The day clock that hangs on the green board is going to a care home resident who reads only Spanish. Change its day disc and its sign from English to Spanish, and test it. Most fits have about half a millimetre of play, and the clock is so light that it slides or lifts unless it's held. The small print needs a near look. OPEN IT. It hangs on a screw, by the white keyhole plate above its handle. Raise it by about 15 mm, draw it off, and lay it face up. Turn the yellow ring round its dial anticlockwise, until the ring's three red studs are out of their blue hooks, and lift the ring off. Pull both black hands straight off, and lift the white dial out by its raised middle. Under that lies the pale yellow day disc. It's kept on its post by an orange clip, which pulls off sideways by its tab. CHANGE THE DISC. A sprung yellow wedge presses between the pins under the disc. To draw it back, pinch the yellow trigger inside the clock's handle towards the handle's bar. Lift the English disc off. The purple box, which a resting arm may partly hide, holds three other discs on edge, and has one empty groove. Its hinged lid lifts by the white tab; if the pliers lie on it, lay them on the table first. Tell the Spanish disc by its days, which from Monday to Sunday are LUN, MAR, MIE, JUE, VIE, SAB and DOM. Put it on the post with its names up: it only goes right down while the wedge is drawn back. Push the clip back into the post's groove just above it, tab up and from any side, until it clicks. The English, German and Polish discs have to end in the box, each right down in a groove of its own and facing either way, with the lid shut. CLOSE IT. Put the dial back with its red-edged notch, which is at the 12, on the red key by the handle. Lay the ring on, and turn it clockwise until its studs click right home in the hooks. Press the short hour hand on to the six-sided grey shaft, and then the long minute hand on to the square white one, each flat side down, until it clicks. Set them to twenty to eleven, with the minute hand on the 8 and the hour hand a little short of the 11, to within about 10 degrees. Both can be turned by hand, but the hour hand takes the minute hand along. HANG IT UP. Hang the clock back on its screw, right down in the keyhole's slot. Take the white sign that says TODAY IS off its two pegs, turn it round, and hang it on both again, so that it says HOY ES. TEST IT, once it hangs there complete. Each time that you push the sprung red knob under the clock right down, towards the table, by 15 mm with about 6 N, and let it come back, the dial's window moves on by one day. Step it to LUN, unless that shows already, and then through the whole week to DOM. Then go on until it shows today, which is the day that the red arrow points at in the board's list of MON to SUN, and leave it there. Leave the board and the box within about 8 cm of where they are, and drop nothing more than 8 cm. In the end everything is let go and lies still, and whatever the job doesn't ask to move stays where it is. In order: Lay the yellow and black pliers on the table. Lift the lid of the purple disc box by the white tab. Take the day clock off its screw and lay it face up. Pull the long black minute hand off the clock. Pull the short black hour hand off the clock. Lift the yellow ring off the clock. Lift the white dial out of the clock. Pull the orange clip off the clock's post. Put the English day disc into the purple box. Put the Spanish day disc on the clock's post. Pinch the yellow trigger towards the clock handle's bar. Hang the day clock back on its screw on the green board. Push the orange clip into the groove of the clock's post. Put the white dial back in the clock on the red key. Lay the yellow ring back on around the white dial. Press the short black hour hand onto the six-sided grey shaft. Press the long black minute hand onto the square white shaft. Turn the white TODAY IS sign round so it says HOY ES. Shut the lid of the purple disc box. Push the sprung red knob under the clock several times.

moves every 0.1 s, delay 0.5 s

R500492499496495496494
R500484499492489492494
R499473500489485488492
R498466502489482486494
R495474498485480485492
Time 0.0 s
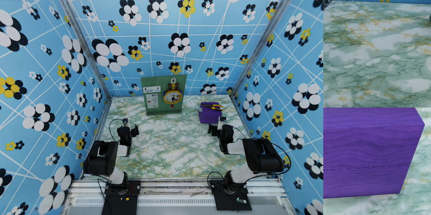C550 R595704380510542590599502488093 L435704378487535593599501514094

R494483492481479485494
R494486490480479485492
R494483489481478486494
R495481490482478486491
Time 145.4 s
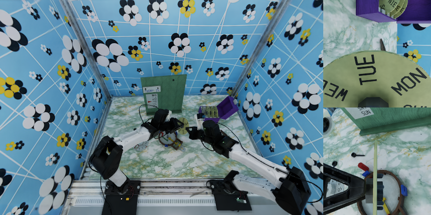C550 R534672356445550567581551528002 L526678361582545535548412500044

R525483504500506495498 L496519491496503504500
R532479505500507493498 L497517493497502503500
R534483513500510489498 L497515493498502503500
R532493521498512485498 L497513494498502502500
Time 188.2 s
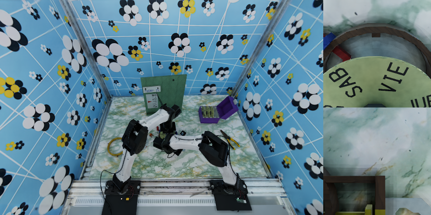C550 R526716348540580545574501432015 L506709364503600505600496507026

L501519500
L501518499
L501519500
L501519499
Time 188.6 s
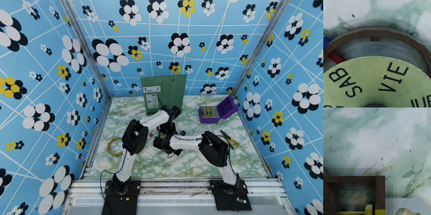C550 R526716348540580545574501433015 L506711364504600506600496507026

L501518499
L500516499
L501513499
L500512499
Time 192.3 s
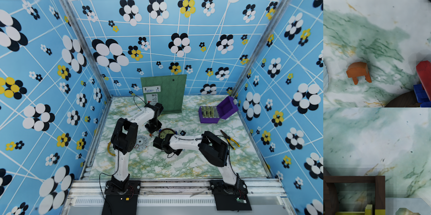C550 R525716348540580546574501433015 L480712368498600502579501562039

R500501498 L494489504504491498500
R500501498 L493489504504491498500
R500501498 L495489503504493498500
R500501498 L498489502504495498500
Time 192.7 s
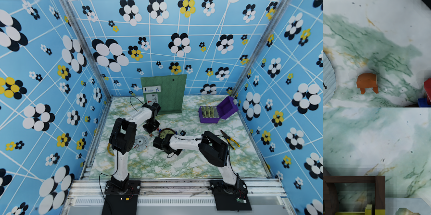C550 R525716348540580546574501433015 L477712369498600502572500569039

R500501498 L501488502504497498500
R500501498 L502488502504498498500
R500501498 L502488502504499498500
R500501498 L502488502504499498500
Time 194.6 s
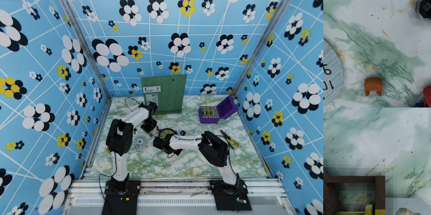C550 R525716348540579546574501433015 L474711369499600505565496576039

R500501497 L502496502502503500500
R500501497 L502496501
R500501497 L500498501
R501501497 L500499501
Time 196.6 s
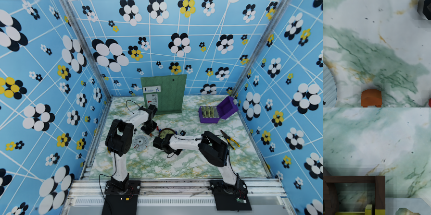C550 R525716348540579546574501433015 L474716369501600509567493574039

R501501497 L497514496496498502500
R501501497 L498512496496499502500
R501501497 L498507497
R500501497 L499502499
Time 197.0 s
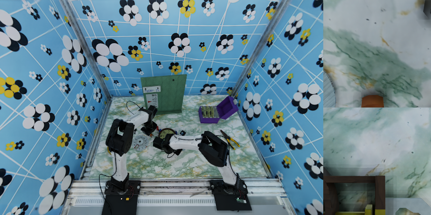C550 R525716348540579546574501433015 L474717369501600508567493574039

R501501497
R501501497
R501501497 L500500499500499500462
R501501497 L500500499500500500462
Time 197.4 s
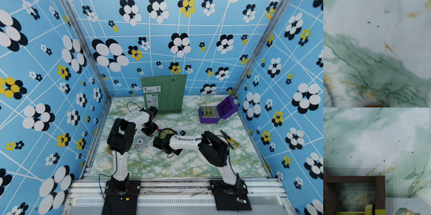C550 R525716348540579546574501433015 L474721369500600506566495575039

R501501497 L500500499500500500482
R501501497 L500500499500500500482
R501501497 L500500499500500500482
R501501497 L501480499
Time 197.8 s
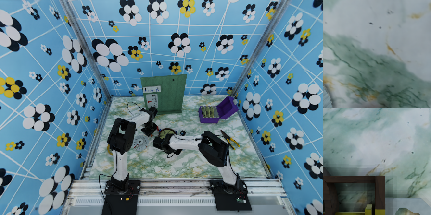C550 R525716349540579546574501433015 L474721369500600506566496575039

R501501497 L502460499
R501501497 L517459500
R501501497 L533462504
R501501497 L536472501
R501501497 L536483499
R501501497 L530492500499497500490
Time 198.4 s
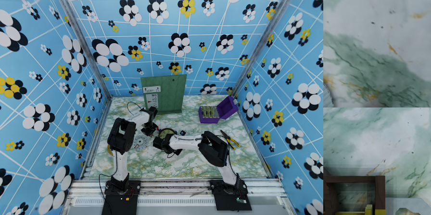C550 R525716349540579546574501433015 L474720368499600505566497575019

R501501497 L527497501498496500490
R501501497 L523496501499497500490
R501501497 L520494501
R501501497 L513493502
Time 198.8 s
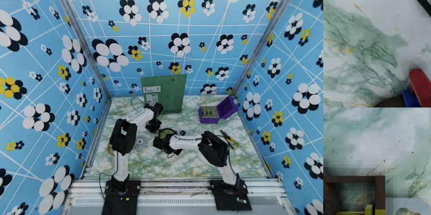C550 R525716349540579546574502433015 L483711369500600507567495574019

R501501497 L511496502
R501501497 L509498502
R501501497 L510500503
R501501497 L511500503
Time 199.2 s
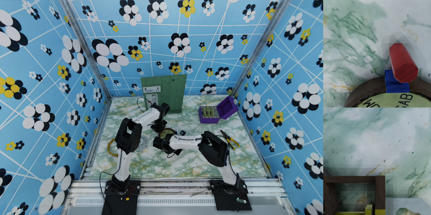C550 R525716349540579546574502433015 L491711369499600506566496575019

R501501497 L512499504
R501501497 L512498504
R501501497 L510497504
R501501497 L507496504
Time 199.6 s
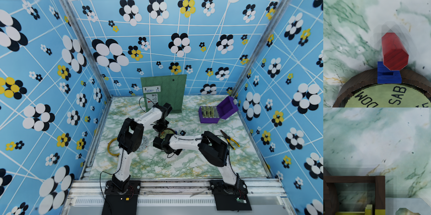C550 R525716349540579546574502433015 L495711368499600505565497576019

R501501497 L505496504
R501501497 L504495505
R501501496 L504495504
R501501497 L504495504
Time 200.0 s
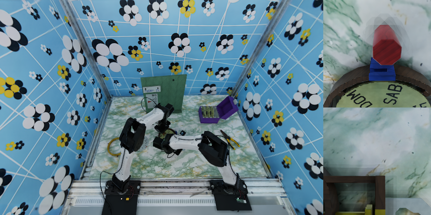C550 R525716349540579546574502433015 L497713368499600505565497576019

R501501497 L503496503
R501501497 L502498501
R501501496
R501501496
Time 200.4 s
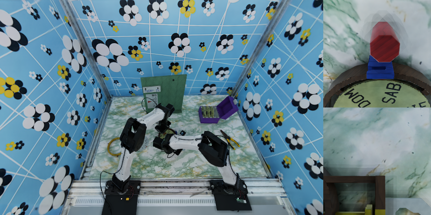C550 R525716349540579546574502433015 L498713368499600505565497576019

R501501497
R501501497
R501501497
R501501496 L502502499
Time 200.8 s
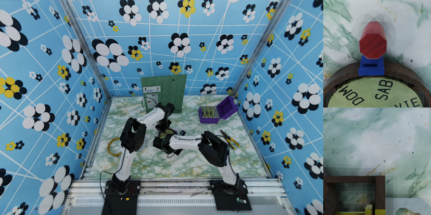C550 R525716349540579546574502433015 L499712370500600506565495576019

R501501496 L503505498
R501501496 L503505498
R501501496 L503507498
R501501496 L502509499
R501501496 L501511500
R501501496 L500513499
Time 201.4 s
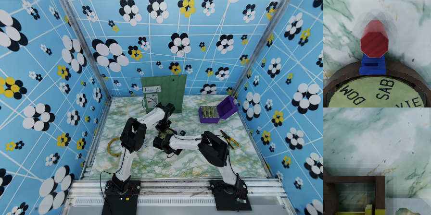C550 R525716349540579546574502433015 L499712369499600506565496576019

R501501496 L499511498
R501501496 L499509498
R501501496 L499507499
R501501496 L499507498
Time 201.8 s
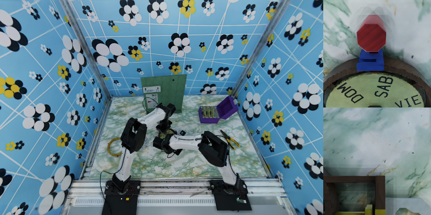C550 R525716349540579546574502433015 L500712369500600506565496576019

R501501496 L499506498
R501501496 L499506498
R501501496 L499505498
R501501496 L500503500
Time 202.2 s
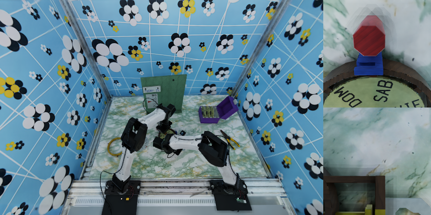C550 R525716349540579546574502433015 L500714369500600506565496576019

R501501496
R501501496
R501501496
R501501496
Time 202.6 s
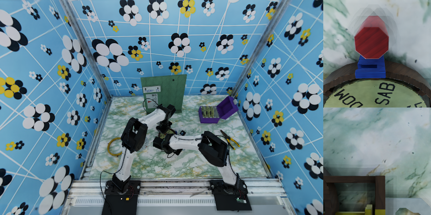C550 R525716349540579546574502433015 L500714369500600506565496576019

R501501496
R501501496
R501501496 L500502499
R501501496 L500504499
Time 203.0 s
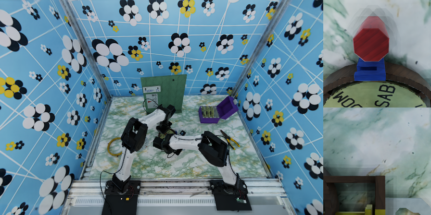C550 R525716349540579546574501433015 L500715369500600506565496576019

R501501496 L500504499
R501501496 L501504499
R501501496 L502503498
R501501496 L503502496
R501501496 L505502495
R501501497 L506501493499500499490
R501501497 L507501492
R500501497 L509500490498501498490
R500501497 L510500489497501498490
R500501497 L508499491497501498490
R500501497 L508499491497500497490
R500501497 L509501491497500497490
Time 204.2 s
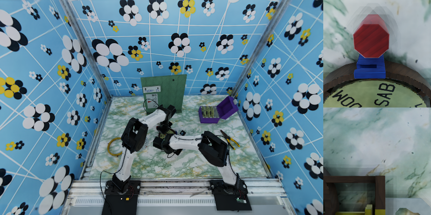C550 R525716349540579546574501433015 L500715368499600507565495576019

R500501497 L510501490497501497490
R500501497 L511501488496501496490
R500501497 L512500487496502496490
R500501497 L511500488496502496490
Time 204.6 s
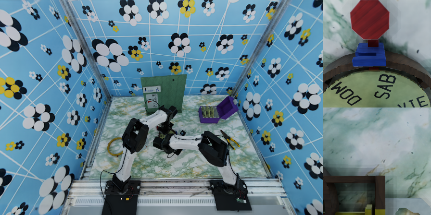C550 R526716349540579546574501433015 L502715367499600506565496576019

R500501497 L510500489496501496490
R500501497 L508500491496501496490
R500501497 L508500491496501496490
R500501497 L508499491496501496490
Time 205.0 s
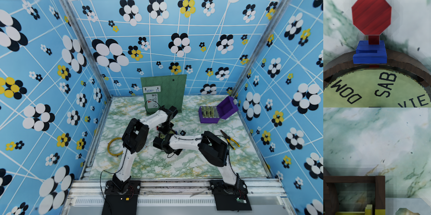C550 R526716348540579546574501433015 L503715366499600506565496576019

R500501497 L508499491496501496490
R500501497 L507499491496501496490
R499501498 L507499491496501497490
R499501498 L507498492497501497490
R499501498 L506497492497501497490
R499501498 L500500500500500500490
R499501498
R499501498
R499501498
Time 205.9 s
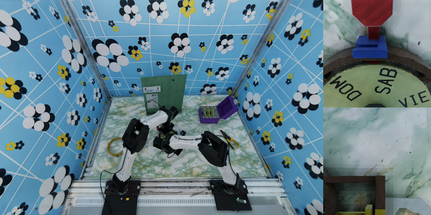C550 R526716348541579545573501432015 L504715366500600506565496575019

R499501498
R499501499
R498501499
R498501499
R498501499
R498501499
R498501499
R498501499
R498501499
R498501499
R498501499 L500500500500500500514
R498501499 L499499500500500500514
R498501499 L499499500500500500513
R498501499 L495500504
R498501499 L492500506502499502500
R498501499 L493500506502499502500
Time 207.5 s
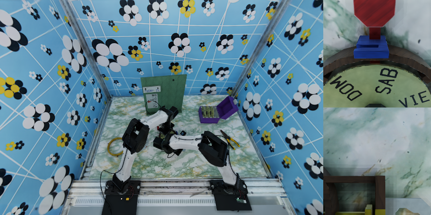C550 R526716348541579545573501432015 L504715366501600505565495575019

R498501499 L494490505502499502500
R498501499 L495480505
R499501499 L496471505
R499501499 L499463506
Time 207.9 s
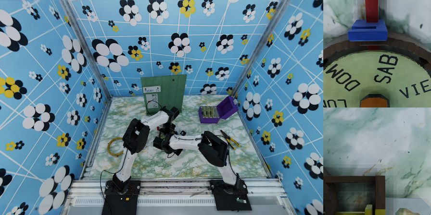C550 R526716348541579545573501432015 L506715364503600503566495575032

R499501498 L499469506503500500500
R499501498 L498477504
R499501498 L498483503
R499501498 L499486504503500499500
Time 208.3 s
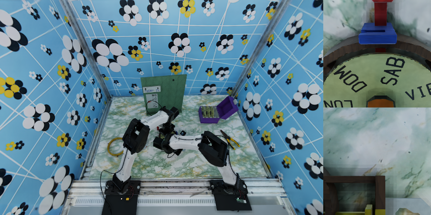C550 R526716348541579545573501432015 L505715363501600502566498575032

R499501498 L500486506504500498500
R499501498 L501486507504500498500
L501486507504500498500
L501488506504500498500
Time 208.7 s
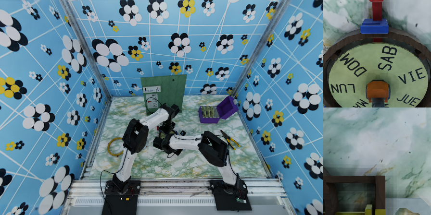C550 R526716348541579545573501432015 L505710364500600502566498575032

R499501498 L500492503
R500501498 L500497501
R500501498
R500501498 L500503500
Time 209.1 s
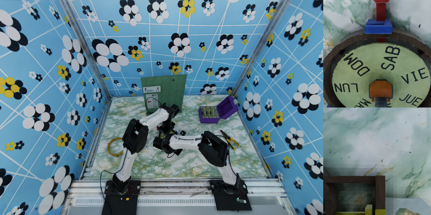C550 R526716348541579545573501432015 L504709364499600501566499575032

R500501498 L500503500
R500501498 L500503500
R499501498 L500503500
R500501498 L500503500
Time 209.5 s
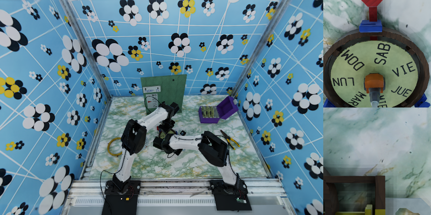C550 R526716348541579545574501432015 L504705365501600505566495575032

R500501498 L500503499
R500501498 L501503499
R500501498 L500503500
R500501497 L500503499
R500501498 L500503499
R500501498 L500502499
R500501497 L500502499
R500501497
R500501497
R500501498 L485503501499499501507
R500501498 L470503502499498501507
R500501498 L464502503
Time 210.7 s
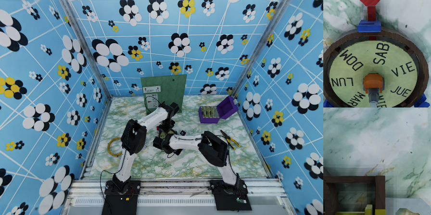C550 R526716348541579545574501432015 L505706365502600506566495575032

R500501497 L461494502502498499507
R500501497 L464489500505499498507
R500501497 L468490497505499498500
R500501498 L468492492504499499507
R500501498 L468495488504499499507
R500501498 L466496482503499500500
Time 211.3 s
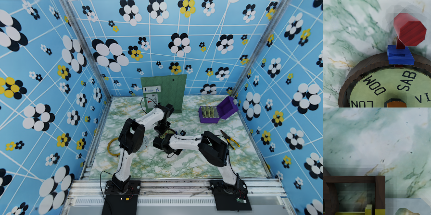C550 R526716348541579545574501432015 L495710365498600501564501577040

R500501497 L477494488504500499500
R500501497 L475494494504500499507
R500501497 L472496497504500500507
R500501498 L467498495503499500500
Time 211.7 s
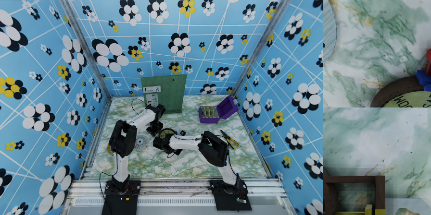C550 R526716348541579545574501432015 L484709362499600502562499579048

R500501498 L476496498
R500501498 L482495499503501500507
R500501498 L485496500503501500507
R500501498 L483497498
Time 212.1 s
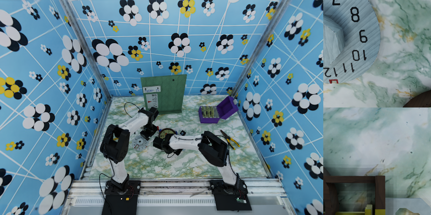C550 R526716348541579545574501432015 L473709356498600503560499580056

R500501497 L484497498
R500501497 L487496500
R500501498 L490496500502500500500
R500501498 L491496500
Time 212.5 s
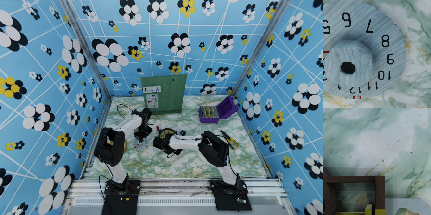C550 R526716348541579545574501432015 L465709354498600503559499581062

R500501498 L490496499
R500501498 L490496499
R500501498 L492496500
R500501497 L496496501
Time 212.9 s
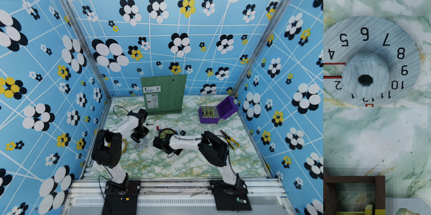C550 R526716348541579545574501432015 L460709353498600503559499581064

R500501497 L498497501
R500501497 L499497501
R500501498 L499496501
R500501498 L499496502
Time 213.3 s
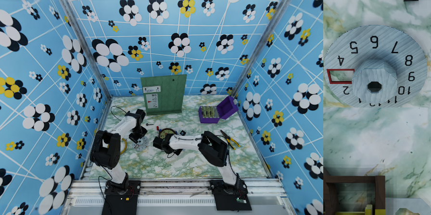C550 R526716348540579545574501432015 L457709353498600503558499581064

R500501498 L499496502
R500501498 L499498501
R500501497
R500501497
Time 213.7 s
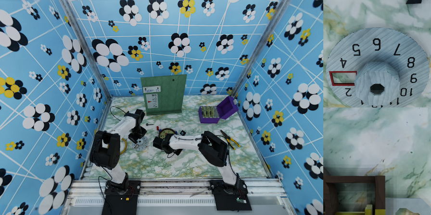C550 R526716348540579545574501433015 L456710352498600504559499581064

R500501498
R500501498
R500501498 L500509501
R500501498 L500516501501499500500
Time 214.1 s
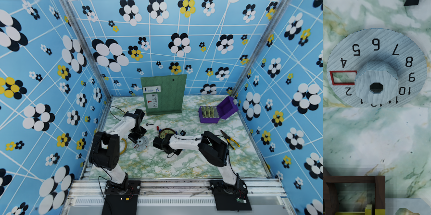C550 R526716348540579545574501433015 L456709353498600505559497581064

R500501498 L500520500
R500501497 L501520501500499499500
R500501497 L501516503
R500501497 L501515503
R500501498 L502516501
R500501498 L502517500
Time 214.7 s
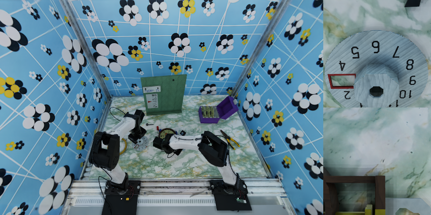C550 R526716348540579545574501433015 L456711352498600506558497581064

R500501498 L502517499
R500501498 L502517499
R500501498 L502514499
R500501497 L502511499
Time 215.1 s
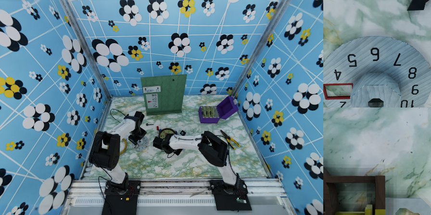C550 R526716348540579545574501433015 L456714353498600508558495581064

R500501497 L502509499
R500501498 L501508498
R500501498 L501508497497499499500
R500501498 L501507497497499499500
